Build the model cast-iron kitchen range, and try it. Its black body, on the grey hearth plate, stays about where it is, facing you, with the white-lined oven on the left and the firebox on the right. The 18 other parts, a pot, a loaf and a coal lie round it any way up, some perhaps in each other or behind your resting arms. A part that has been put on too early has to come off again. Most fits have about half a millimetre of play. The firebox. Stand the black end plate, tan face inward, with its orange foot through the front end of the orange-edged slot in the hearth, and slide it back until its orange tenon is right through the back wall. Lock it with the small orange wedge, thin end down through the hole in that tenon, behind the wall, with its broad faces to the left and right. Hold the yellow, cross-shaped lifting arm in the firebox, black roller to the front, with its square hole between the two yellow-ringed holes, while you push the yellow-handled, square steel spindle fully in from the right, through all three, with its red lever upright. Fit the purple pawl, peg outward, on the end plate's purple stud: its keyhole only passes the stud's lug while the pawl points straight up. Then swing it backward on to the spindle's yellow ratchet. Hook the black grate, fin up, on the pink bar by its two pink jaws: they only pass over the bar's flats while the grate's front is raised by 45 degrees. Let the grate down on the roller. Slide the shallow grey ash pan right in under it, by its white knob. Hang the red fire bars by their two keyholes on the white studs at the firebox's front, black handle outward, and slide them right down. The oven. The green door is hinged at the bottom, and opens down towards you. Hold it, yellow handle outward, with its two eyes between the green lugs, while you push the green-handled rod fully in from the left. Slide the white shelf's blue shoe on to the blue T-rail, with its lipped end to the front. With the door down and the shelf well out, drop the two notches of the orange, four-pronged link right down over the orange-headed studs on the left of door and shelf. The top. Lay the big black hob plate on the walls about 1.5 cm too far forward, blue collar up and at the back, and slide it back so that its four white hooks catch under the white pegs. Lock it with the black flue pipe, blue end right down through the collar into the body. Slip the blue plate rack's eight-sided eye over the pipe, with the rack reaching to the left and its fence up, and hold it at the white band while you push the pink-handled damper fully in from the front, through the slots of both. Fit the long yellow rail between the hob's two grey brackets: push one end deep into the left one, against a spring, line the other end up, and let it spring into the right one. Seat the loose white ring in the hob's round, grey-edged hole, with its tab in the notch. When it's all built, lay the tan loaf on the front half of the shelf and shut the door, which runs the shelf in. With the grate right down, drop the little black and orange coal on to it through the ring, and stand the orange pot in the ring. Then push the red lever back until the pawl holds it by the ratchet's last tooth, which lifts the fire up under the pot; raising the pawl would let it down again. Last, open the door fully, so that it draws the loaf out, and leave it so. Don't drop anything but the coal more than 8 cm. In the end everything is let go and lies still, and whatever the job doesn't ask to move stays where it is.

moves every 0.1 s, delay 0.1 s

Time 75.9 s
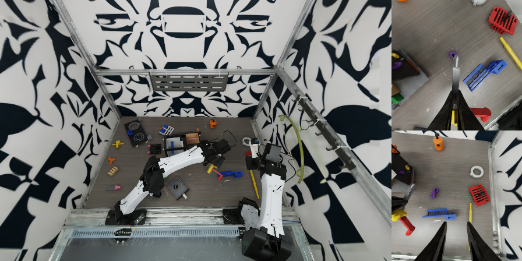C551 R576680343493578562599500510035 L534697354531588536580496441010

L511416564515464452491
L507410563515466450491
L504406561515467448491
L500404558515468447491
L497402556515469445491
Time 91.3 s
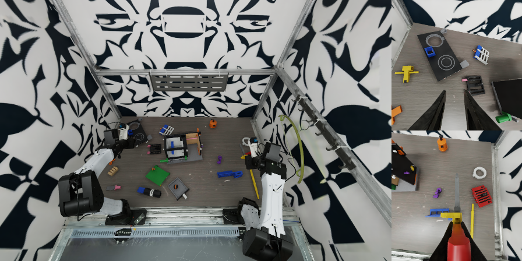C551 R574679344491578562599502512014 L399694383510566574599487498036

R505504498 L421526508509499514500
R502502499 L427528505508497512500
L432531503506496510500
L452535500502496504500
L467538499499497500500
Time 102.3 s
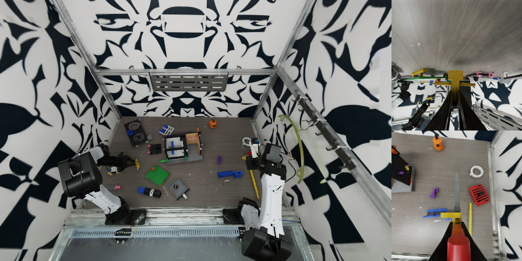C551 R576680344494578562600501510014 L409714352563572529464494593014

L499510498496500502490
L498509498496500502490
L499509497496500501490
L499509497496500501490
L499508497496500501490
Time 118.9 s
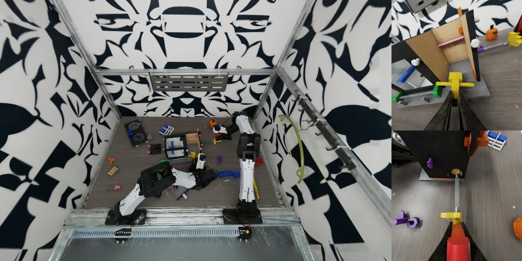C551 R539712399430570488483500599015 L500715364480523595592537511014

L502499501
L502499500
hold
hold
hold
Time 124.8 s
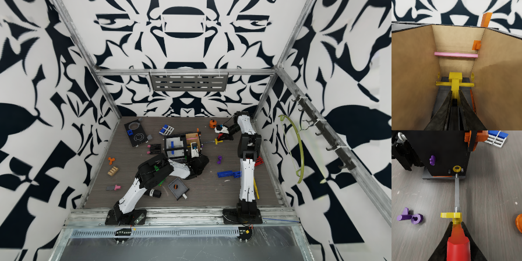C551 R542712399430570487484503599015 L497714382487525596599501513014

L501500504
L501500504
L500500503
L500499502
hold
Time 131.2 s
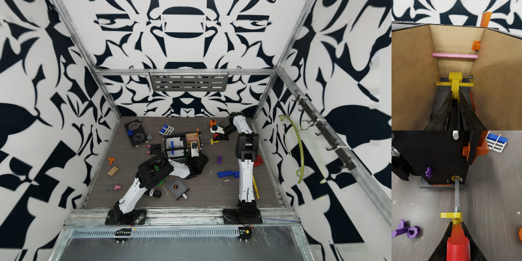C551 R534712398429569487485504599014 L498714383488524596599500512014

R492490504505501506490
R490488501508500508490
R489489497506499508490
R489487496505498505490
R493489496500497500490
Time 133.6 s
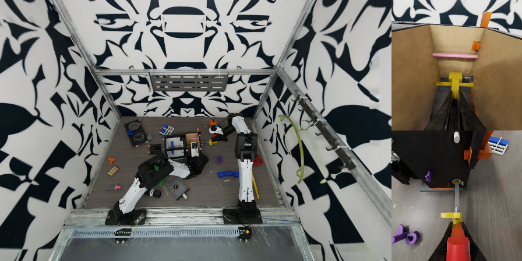C551 R531713397427567485485505599014 L498714383488524596599500512014

R501496499502499497490
R502498499
hold
hold
hold
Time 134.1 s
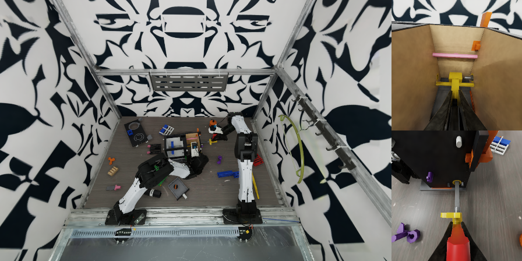C551 R531712397430570486484503599014 L498714383488524596599500512014

R499501501500501500490
R497500501
R495500500
R493499499
R491498498
R490498498
R493499500
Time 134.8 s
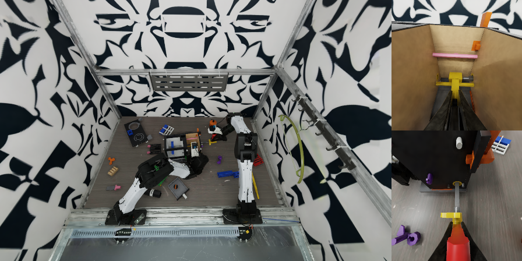C551 R530712397430570487484503599014 L498714383488524596599500512014

R495499500
R497500501
R498500500
R498499500
R498499500
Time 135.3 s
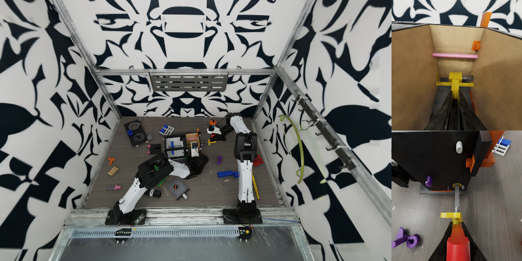C551 R529712397430570487485503599014 L498714383488524596599500512014

R498499500
R498499500
hold
hold
hold
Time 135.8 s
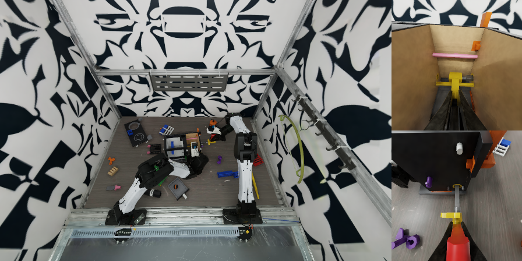C551 R529712397430570487484503599014 L498714383488524596599500512014

hold
R497499501
R494498501500500502490
R491497501
R491497501
R491498501
R491498501
R491498500
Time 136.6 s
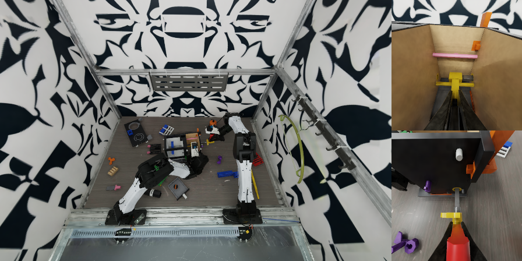C551 R526712397430570487484503599014 L498714383488524596599500512014

R490498499
R489498498
R488498498
R491498499
R494498500
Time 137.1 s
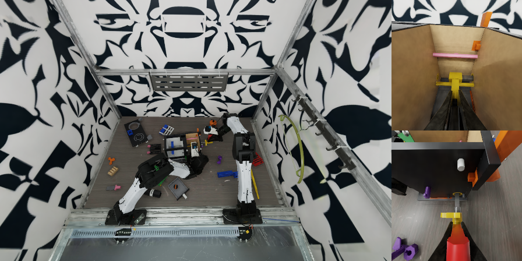C551 R523712396430570487484502599014 L497714383488524596599501512014

R497498500
R498499500
R498499500
R498498500
R498498500
R498498500
R498499500
R499499500
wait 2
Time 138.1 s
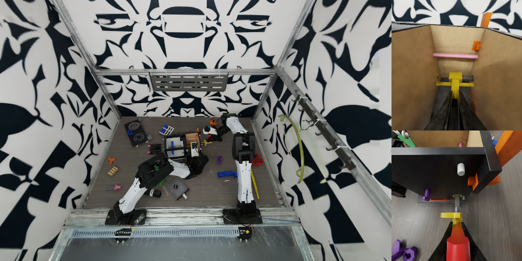C551 R522712396430570487484502599014 L497714383488524596599500512014

hold
L501501500500500500514
L501501500500500500510
L501501500500500500508
hold
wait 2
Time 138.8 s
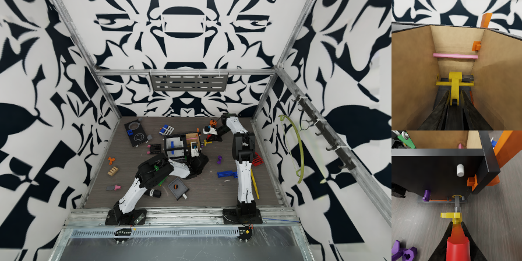C551 R522711396429570487484502599014 L498714383488524596599500512023

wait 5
R497500500499500500490
R494500500498500499490
R492500500
R489500500497501499490
R487500500
R486500500
R485500500
R483500500499498499490
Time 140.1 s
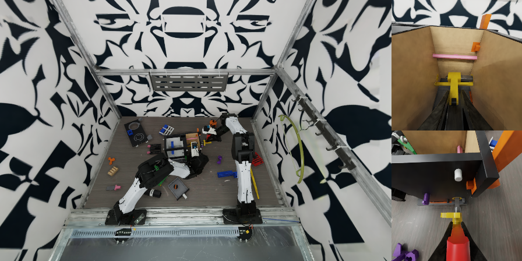C551 R521711395429569487486505599014 L498714383488524596599500512023

R481500499
R478500498
R479501498
R480501498
R480501498
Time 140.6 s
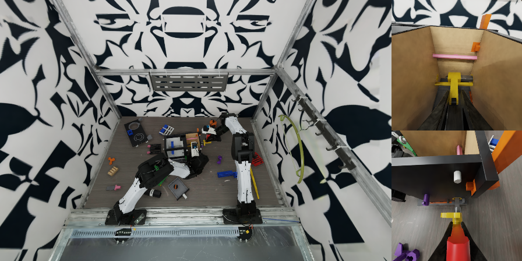C551 R521711395430570487486505599014 L498714383488524596599500512023

R480501498
R480501498
R480501498
R480501498
R480500498
R480500498
R483501499
R486501499
R487500499
R487501500
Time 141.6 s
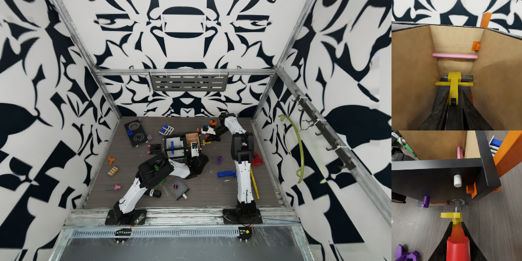C551 R519711395430570486486505599014 L498714383488524596599500512023

R489501500
R487501499
R485501499
R486501499
R488501499
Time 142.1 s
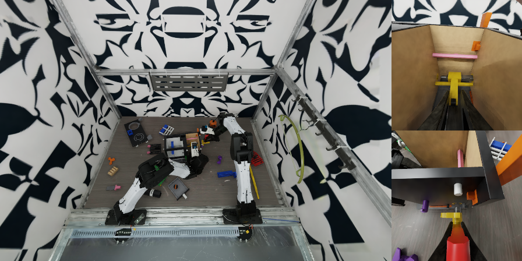C551 R518711395430570486485505599014 L498714383488524596599500512023

R491501499
R493501500
R493501500
R493501500
R493501500
R494501500
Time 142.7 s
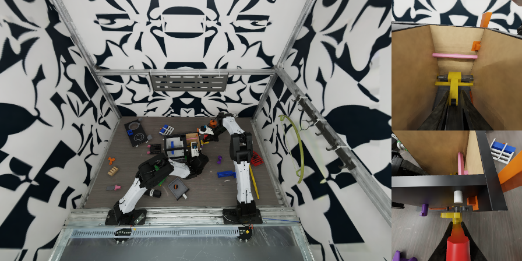C551 R516711395430570486485505599014 L498714383488524596599500512023

R496501500
hold
hold
R496500500500499501490
R493499499
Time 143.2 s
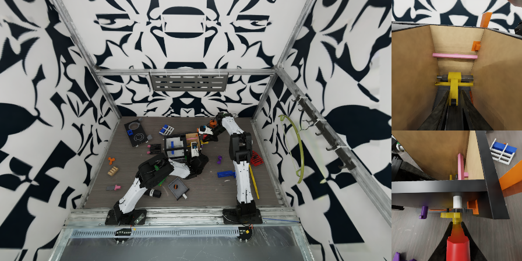C551 R515711395430570485485506599014 L498714383488524596599500513023

R490499498500499502490
R489498498
R488498498
R485498497
R485498497
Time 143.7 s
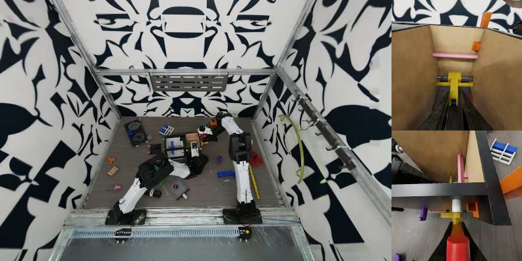C551 R515711395430570485485507599014 L498714383488524596599500513023

R485498498501499503490
R488498498501499503490
R492498498
R492498498
R492498498
R492498498501499503490
R492498498501499503490
R492498498
R495499499501499502490
R498499499500500501490
R500500500
R502501500500500500490
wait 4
R501501500500500500530
R501501500500500500530
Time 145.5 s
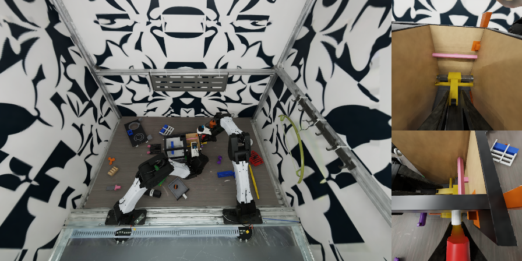C551 R513711395430570484485507599017 L498714383488524596599500513023

R502502500500500499524
R508508501500500495500
R509508502500501494500
R509508502501501495500
R508508502501501495500
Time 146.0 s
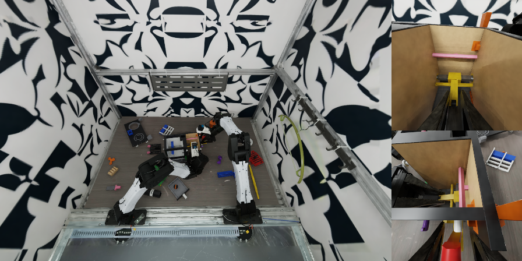C551 R511709394427567483484507598043 L498714383488524596599500513023

R508508502501500495500
R506507501501500496500
R505506501
R502504500
R501503500
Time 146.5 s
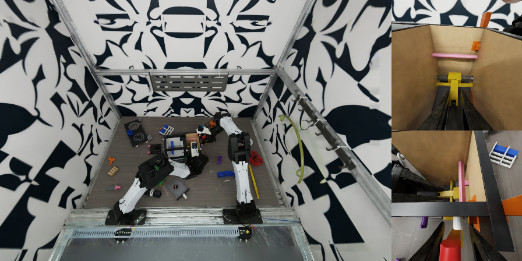C551 R512711394430570484484507598043 L498714383488524596599500513023

hold
hold
hold
R510490488494498500500 L497500486500497501500
R521480476488496499500 L494500472499495502500
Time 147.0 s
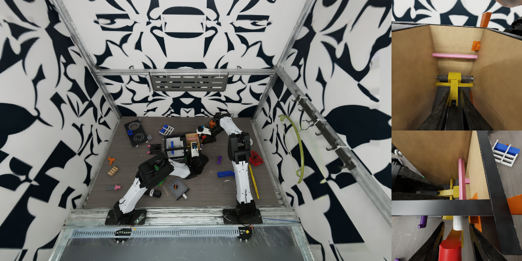C551 R512711394431570484484507598043 L497714383487524596599500513023

R530469483490497499500 L497496462499497502500
R534464493493499500500 L502489456499500503500
R531471503497501499500 L499481461498501504500
R526480506498502499500 L494476468498501505500
R528495515499507493500 L486476470495503508500
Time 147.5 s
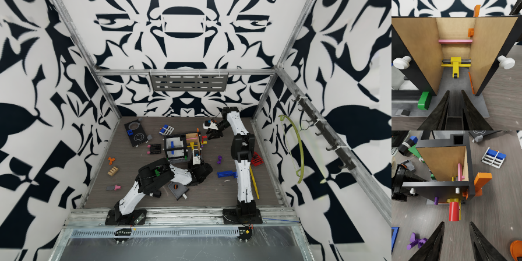C551 R523699397430570486484504599043 L499715370486526595599507512023

R532506527500513488500 L482479468492505513500
R542507528500522486500 L479478468489507514500
R551504522497529486500 L479476470486509513500
R552493513499532488500 L474478475482510512500
R548472513507532490500 L470482479479511512500
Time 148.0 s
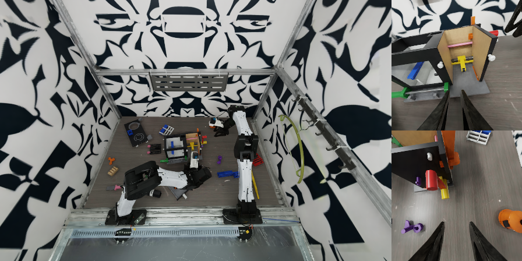C551 R538704405439579498504506600043 L494707359489534593598520505023

R539461503511531493500 L468487481474513511500
R531459498513529495500 L465492481471514511500
R525468490513528498500 L461492484468514509500
R521476487513528500500 L459492483466515506500
R517484481513527503500 L457489482466516502500
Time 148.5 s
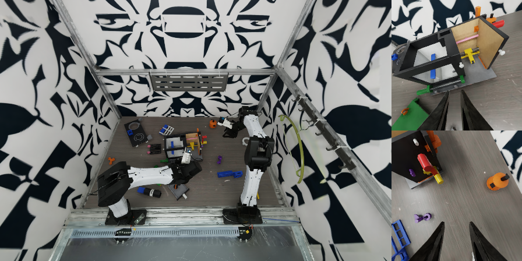C551 R552697397449584520538501592043 L483698355496557582596526486023

R514485480514527504500 L456486481467516498500
R509488478515525506500 L456482479468518494500
R506491476516524507500 L458479476469520491500
R502497474517523509500 L454469479475519487500
R499502473517522510500 L452458482481517483500
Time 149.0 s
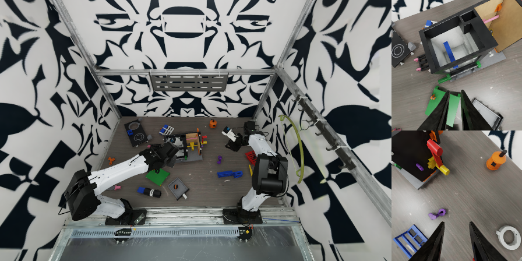C551 R554700378454579539563499577043 L462690354508582557594512469023

R495509472515518510500 L445453484490514482500
R492514472514515510500 L443452484497512483500
R490519476508510508500 L441459482503509487500
R490521479503505506500 L441463482508507491500
R492507495504502504500 L438472482512503497500
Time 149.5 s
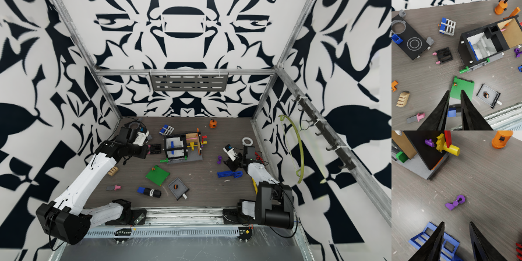C551 R552713357455573551577503564043 L432674353521583551595493471023

R495496505506501502500 L436477483514500502500
R497487512507501501500 L439492482513495505500
R497486512507501501500 L443508481510492506500
R498487510506501501500 L466526480504495503500
R498488510506501501500 L484531484501498500500
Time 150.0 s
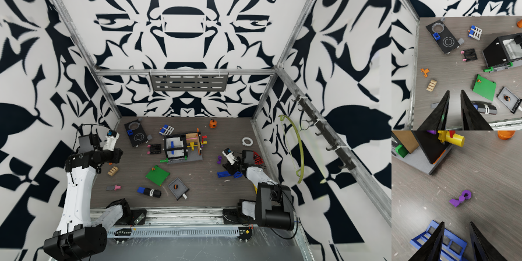C551 R551716355454573551577505563043 L401672345507578562599500490023

R499490509505500501500 L500519493502503499500
R499493506504500501500 L505505500505504499500
R499496504 L505494504507504500500
R499497502 L505493505507504500500
R499498501 L506494504506504499500
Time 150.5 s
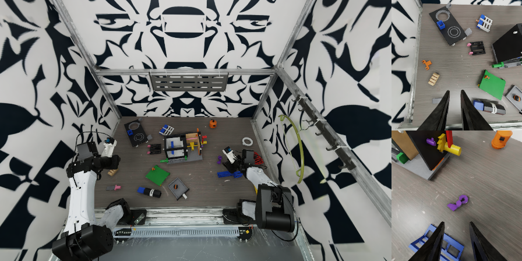C551 R551714357455570555578502563043 L398679342504581559600500493023

L506495503506504499500
L505496503505504499500
L503497502503503499500
L501498502
hold
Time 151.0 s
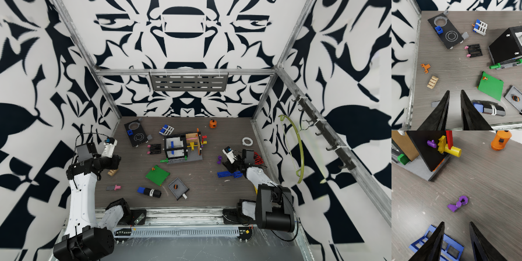C551 R550713357454570555578502563043 L399678342507578563599500489023

hold
hold
hold
hold
hold
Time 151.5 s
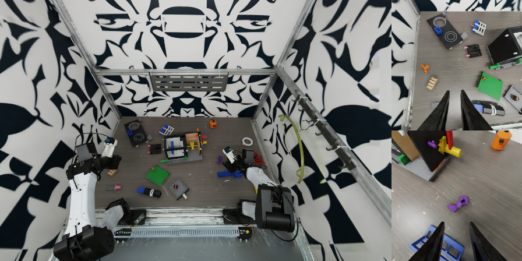C551 R550713357454570555578502563043 L400678343508577563599499489023

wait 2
R498505509501502500491
R496509519502503501491
R496509518502503501495
R496513517501503500500
R497512516502503500500
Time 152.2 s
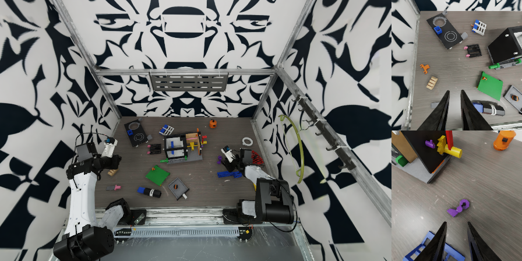C551 R548716360452569555578503563035 L400678343508578563599499489023

R496515515
R499512511
R499510509
R499509507500502499500
R498512506
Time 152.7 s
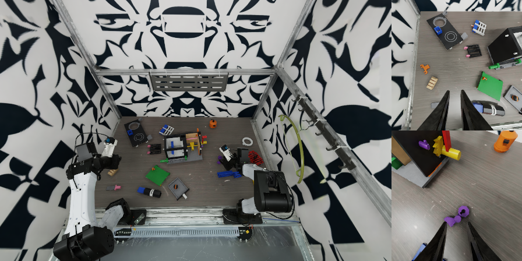C551 R546719364452567556577503563035 L400678343508577563599499489023

R498514505498502498500
R498512506
R498511507
R500509506499502499500
R502507505
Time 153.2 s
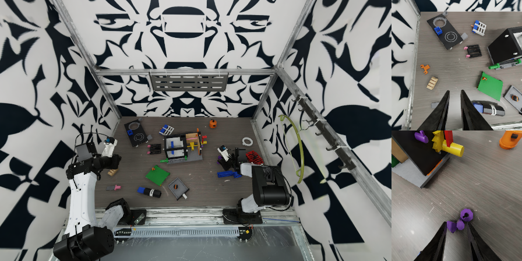C551 R544722365451568555577504564035 L400678343508577563599499489023

R503505504
R503503504
R503503504
R503504504
R503503503
R502503502
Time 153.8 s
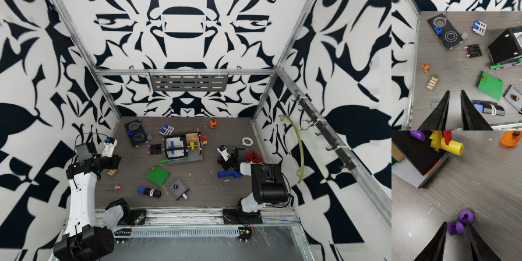C551 R544723366452568554577504563035 L400678343508578563599499489023

R502501501
hold
hold
hold
R500500500500500500465
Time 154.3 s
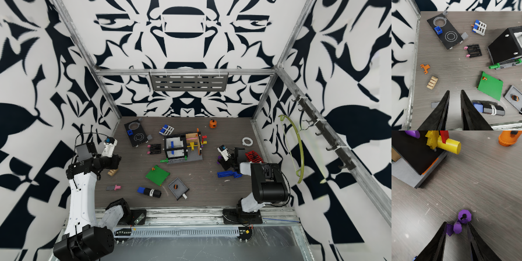C551 R545723366453569555578504562035 L400678343508578563599499489023

R500500500500500500465
R499500500500500500486
R499500500500500500490
R499500499500500500490
R499500499500500500490
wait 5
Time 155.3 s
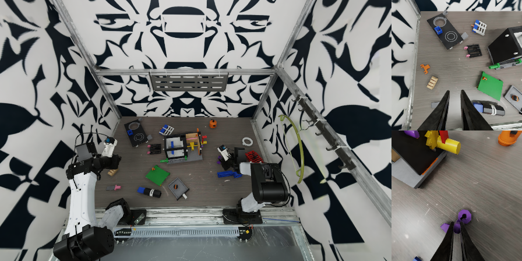C551 R545723366453569555578504562011 L400678343508578563599499489023

hold
R499496493494502502490
R498491486489504505490
R495479492486510514490
R493469501486516521490
R489468509483520528490
R487472511480523533490
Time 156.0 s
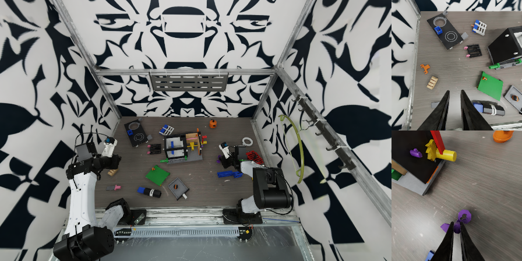C551 R543718366451569554583518552011 L400678343508578563599499489023

R486477511476523535490
R486481511475522535490
R487485512474520534490
R488487511474519532490
R490488510475517530490
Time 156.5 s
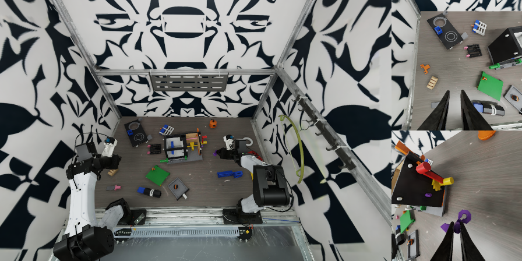C551 R538709372441561553579558520011 L400678343508578563599499489023

R491489510476516528490
R493490509477515526490
R493491509478514524490
R494491508479512522490
R495491509480511521490
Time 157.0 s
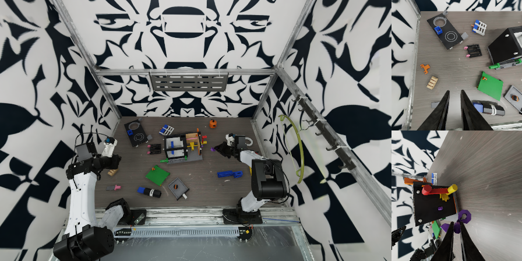C551 R534706376434556551558580488011 L400678343508578563599499489023

R495492508481510520490
R496493507482509519490
R496494506483508517490
R496493507484508516490
R496493507485507515490
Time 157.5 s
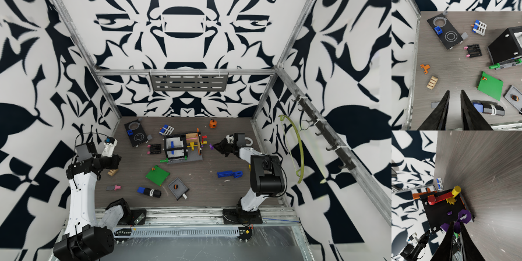C551 R532704379429552548538585463011 L400678343508578563599499489023

R495493507486506514490
R494494507487505513490
R494494507488505513490
R495494506489505512490
R495494507489505512490
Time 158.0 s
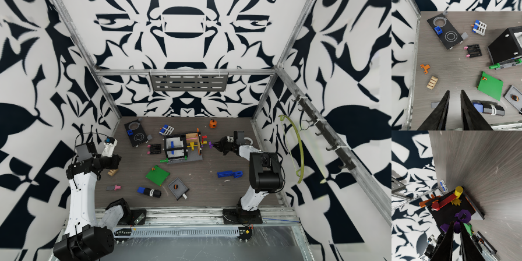C551 R530703381426549546521582446011 L400678343508578563599499489023

R494493508491504511490
R494493509493504510490
R492495510495503507490
R491496511498503505490
R484498504499500503490
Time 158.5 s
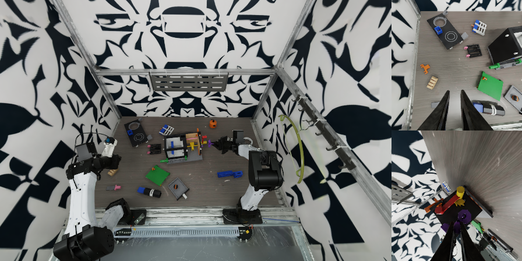C551 R528703383425547546509576436011 L400678343508578563599499489023

R478500496500497502490
R483501496
R492503497
R501504499
R503505499
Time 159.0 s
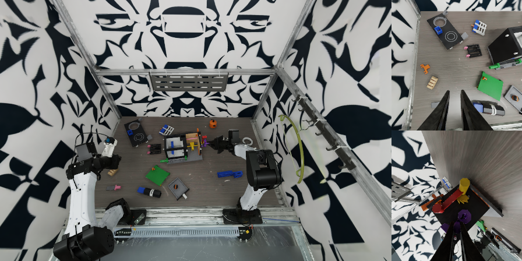C551 R521701382422545543509577436011 L400678343508578563599499489023

R503505499
R503505499
R503504499
R502503500
R501502500
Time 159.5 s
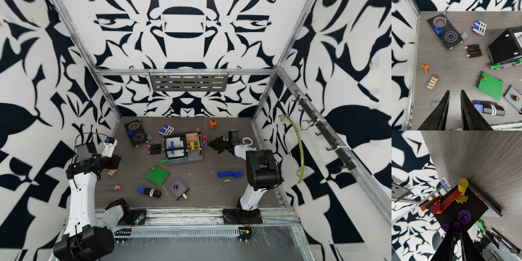C551 R522702382422545543508576436011 L400678343508578563599499489023

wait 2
R499503499
R498505497499499500490
R498504497
R499502498
hold
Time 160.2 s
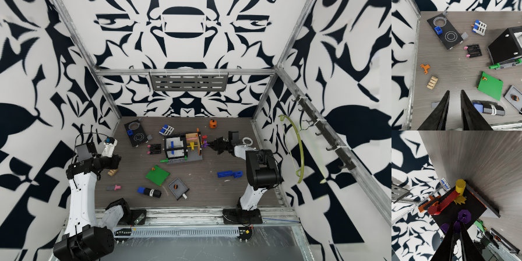C551 R522703382422546543508576435011 L400678343508578563599499489023

hold
R498500499500499501490
R497500498500498502490
R497500498
R497500498
R497498498
R497498499
